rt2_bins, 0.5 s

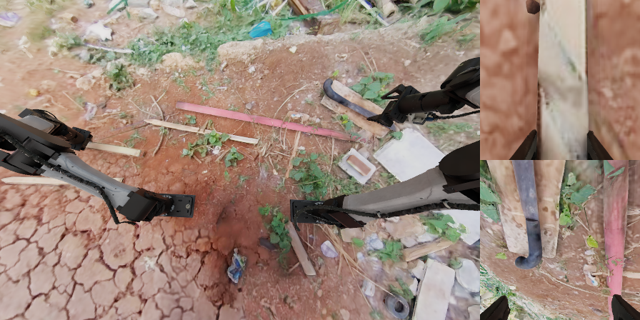R 400 -508 221, 45 9 -89, -83 40 -38, 85. L 263 802 31, -2 40 -92, 98 -16 -9, 39. Camera 65 11 683, 23 1 -97, 4 -100 0

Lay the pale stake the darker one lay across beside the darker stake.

0 128 128 128 128 128 128 21 126 126 120 128 128 129 255
